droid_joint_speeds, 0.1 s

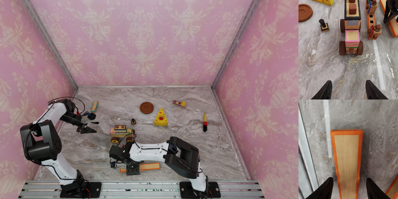R joints 73 113 77 -54 0 -21, 105 35 17, 0 0 -100, 100 7 0, 57. L joints 15 104 78 -78 43 112, 301 269 123, 0 -71 -71, -100 1 -1, 55. Camera -114 -57 872, 64 1 -77, 0 -100 -1

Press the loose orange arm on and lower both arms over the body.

[-0.01, -0.02, -0.01, 0.00, 0.00, -0.01, 0.38, 0.00, 0.00, 0.00, 0.00, 0.00, 0.00, 0.40]
